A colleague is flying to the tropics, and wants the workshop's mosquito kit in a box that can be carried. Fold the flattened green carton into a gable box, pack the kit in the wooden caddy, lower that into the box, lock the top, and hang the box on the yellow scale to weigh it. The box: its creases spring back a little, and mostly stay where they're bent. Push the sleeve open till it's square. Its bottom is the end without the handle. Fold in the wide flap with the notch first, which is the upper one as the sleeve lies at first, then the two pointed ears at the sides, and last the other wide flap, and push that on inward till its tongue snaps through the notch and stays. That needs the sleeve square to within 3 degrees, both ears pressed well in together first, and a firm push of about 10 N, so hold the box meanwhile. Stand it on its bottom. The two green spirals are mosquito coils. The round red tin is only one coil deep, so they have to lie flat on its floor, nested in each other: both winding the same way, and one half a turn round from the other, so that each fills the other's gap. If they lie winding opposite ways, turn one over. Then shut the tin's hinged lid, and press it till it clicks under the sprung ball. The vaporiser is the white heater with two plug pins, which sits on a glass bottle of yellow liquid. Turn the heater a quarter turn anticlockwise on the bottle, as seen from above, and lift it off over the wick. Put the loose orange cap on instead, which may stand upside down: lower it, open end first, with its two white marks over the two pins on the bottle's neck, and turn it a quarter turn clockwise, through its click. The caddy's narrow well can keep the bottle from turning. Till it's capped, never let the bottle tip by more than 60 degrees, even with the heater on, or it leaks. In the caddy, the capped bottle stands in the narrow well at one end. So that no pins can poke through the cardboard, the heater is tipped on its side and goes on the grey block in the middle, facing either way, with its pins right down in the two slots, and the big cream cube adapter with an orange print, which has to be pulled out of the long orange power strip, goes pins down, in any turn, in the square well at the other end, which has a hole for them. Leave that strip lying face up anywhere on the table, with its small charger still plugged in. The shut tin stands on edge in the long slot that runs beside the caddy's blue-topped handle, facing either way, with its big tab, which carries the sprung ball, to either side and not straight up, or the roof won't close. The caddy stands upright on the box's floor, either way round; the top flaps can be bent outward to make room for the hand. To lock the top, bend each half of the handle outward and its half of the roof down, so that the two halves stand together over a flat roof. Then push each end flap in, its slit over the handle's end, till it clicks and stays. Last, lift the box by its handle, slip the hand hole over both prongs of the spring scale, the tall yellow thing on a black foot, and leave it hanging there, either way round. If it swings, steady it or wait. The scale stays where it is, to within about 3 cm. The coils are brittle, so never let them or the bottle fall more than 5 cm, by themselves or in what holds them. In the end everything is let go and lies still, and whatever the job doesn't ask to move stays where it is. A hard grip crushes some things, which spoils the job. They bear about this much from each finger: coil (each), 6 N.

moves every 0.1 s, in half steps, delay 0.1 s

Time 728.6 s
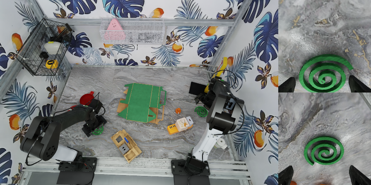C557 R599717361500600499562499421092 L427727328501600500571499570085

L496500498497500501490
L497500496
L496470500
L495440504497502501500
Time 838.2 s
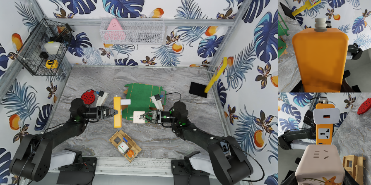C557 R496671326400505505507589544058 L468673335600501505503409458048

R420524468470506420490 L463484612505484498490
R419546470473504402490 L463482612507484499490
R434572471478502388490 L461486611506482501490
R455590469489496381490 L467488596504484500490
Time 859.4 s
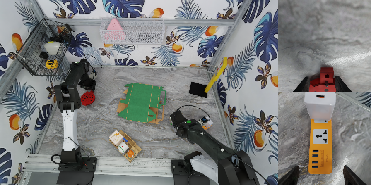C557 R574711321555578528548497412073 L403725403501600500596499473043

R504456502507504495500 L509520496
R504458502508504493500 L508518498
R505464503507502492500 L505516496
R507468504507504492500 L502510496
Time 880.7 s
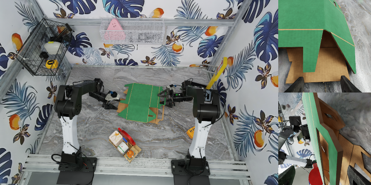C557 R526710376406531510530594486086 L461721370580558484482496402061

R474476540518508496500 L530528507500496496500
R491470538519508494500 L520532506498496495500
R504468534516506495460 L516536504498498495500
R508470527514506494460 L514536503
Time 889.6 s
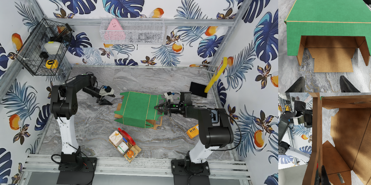C557 R517698353405525517524597494002 L453710373580557484483497401059

R495518468487500495498
R494518474487500495498
R495518479488500498498
R497518485488500498498
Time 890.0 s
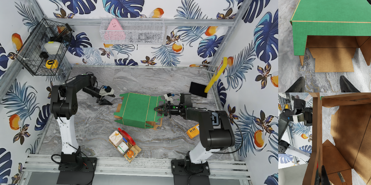C557 R517698351405525517524597494002 L453710373580557484483497401059

R497514489490500497498
R498510495492500498498
R498506499494500499498
R498502504498500499498
hold
R499504502
R499504502
R499504502
R499504502
R499504502
R499504502
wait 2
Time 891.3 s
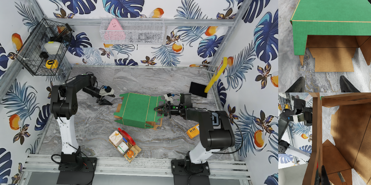C557 R517698350405525517524597494002 L452710373580558484483497402059

hold
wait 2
L503472481
L507442463500502500500
L520420445500504500500
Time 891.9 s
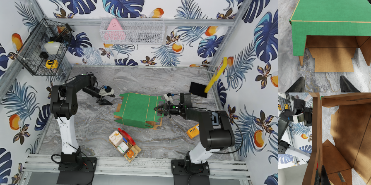C557 R517698351405525517525597494002 L452710372580558484483496402059

L533404438
L561428446
L578460456
L572498471
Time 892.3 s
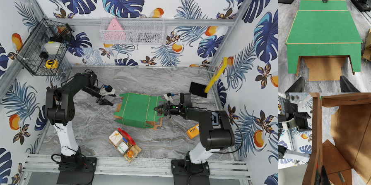C557 R517698351405525517525597494002 L458698365579558483481497402059

L559516487
L536522501505496498500
L523524508509496496500
L521526507509498496500
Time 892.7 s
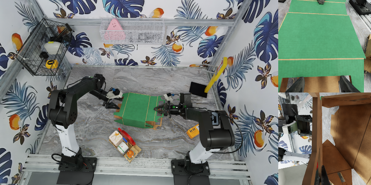C557 R517698351405525517525597494002 L466702361578559480481493402059

L524532502509498496500
L536530497506500497500
L544528494506502497500
L547518493506502497500
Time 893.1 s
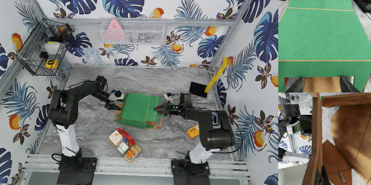C557 R517698351405525517525597494002 L469707361579559483482495402059

L548512492
L537508495
L525504495
L487504502504502497517
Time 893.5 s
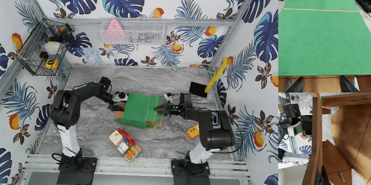C557 R517698351405525517525597494002 L474709361579559483482495402059

L453504507502502496517
L431506519503502495524
L418506533503502495516
L454500559504504493509
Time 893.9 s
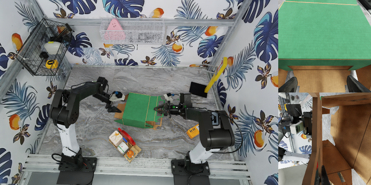C557 R517698351405525517525597494002 L467710363578560484484495401086

L491496575504508493500
L520510565504508493500
L528526545501506494500
L527544505496506495500
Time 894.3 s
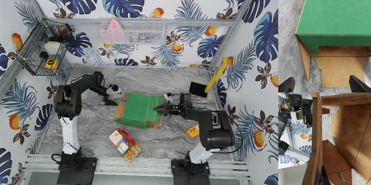C557 R517698351405525517525597494002 L462712377579560485484498401091

L526552489498504495500
L516536470501502494500
L509522455503502495500
L510502448504502493500
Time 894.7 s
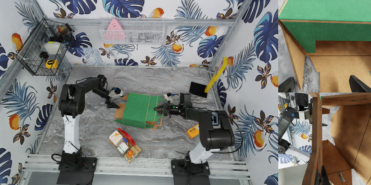C557 R517698351405525517525597494002 L464721374578560481482493402091

L517478452511502492500
L532464458515502492500
L544464460514500491500
L552470471514500491500
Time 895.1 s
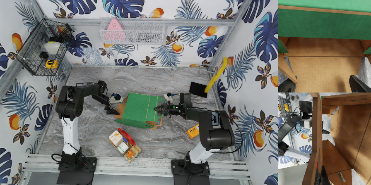C557 R517698351405525517525597494002 L465723364578560480482491402091

L555476478511500492500
L557478487511500492500
L557478492509500491500
L542476498508500493500
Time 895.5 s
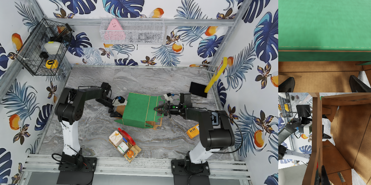C557 R517698351405525517525597494002 L472722359578560481481492402091

L526476503508500493500
L493464510510500494500
L468450512510500494500
L448436517511502492500
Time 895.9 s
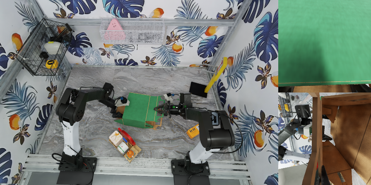C557 R517698351405525517525597494002 L474722359578560480482491402091

L435426524513502493500
L439428520513504493500
L449434507509506491500
L473450495508506493500
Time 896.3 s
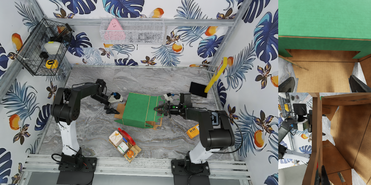C557 R517698351405525517525597494002 L464715364578560483484493402091

L490462490507506492500
L500470491507506492500
L504470497508504493500
L506470501508502493500
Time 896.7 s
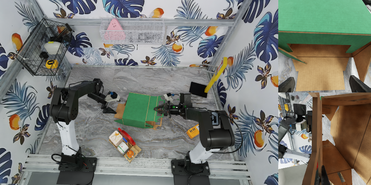C557 R517698351405525517525597494002 L461713362578560481482492402091

L507470504510502494500
L504474505508502493500
L505480503506500494500
L504490502
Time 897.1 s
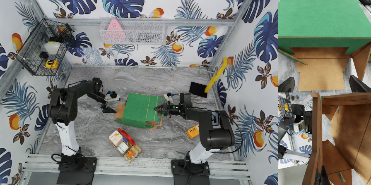C557 R517698351405525517525597494002 L461711363579559482481495402091

hold
hold
hold
hold
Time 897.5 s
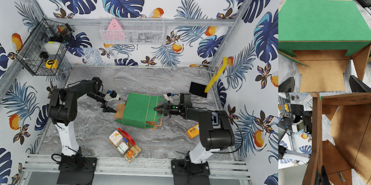C557 R517698351405525517525597494002 L461709363580558483481496402091

L488502471500490500500
L479502441500480500500
L473506420500472500500
L473508431502466501500
L488534468504472500500
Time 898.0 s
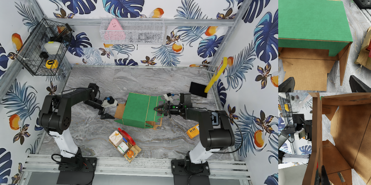C557 R517698351405525517525597494002 L458709350581558488489495401091

L502556496502478501500
L509562530502484501500
L509556546502488501500
L514544555501494503500
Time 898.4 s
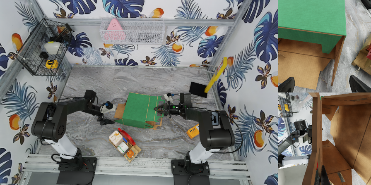C557 R517698351405525517525597494002 L458714348582557498500497400091

L519530558
L526518562
L529514556
L528520545
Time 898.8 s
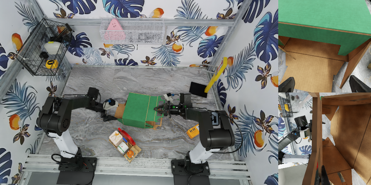C557 R517698351405525517525597494002 L461716356583556499501497400091

L529522538497500505500
L530524528497506505500
L533526518496512507500
L533528506496518507500
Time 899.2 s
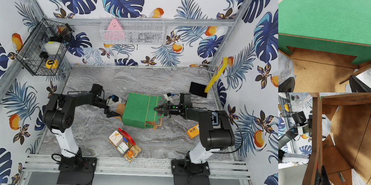C557 R517698351405525517525597494002 L465715361583556498499498400091

L531530496496522507500
L531530489496524507500
L531530485494524506500
L532528483494518506500
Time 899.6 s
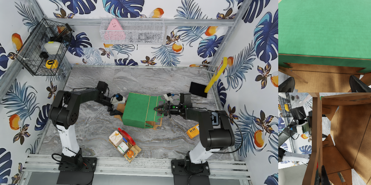C557 R517698351405525517525597494002 L471715362582557490489499401091

L535530485494514506500
L536530483495508504500
L537530486495506504500
L527530492495502504500
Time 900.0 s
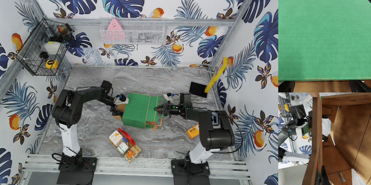C557 R517698351405525517525597494002 L476715360581557485482499402091

L515530497494500506500
L495528502494500506500
L478526504497500505500
L464524508497500505500
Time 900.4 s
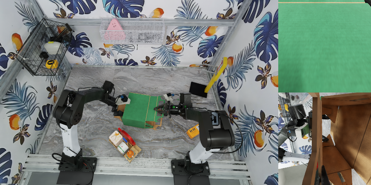C557 R517698351405525517525597494002 L478715360581557484481498402091

L457522509497500505500
L443514513497500505500
L437508512
L429502509495502502500
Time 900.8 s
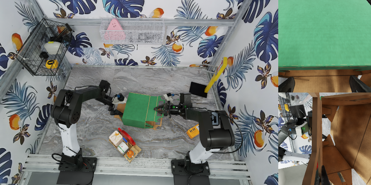C557 R517698351405525517525597494002 L471714362581557485482499402091

L425502505493504501500
L422514501489506494472
L422526497487506486472
L430536492485506481461
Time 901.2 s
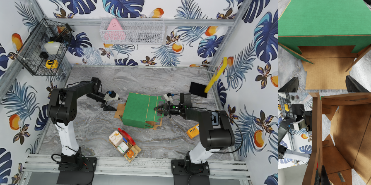C557 R517698351405525517525597494002 L459711366582556487484502401071

L436538488485508478476
L465526486489508483488
L486516483491508488500
L500508479492506493500
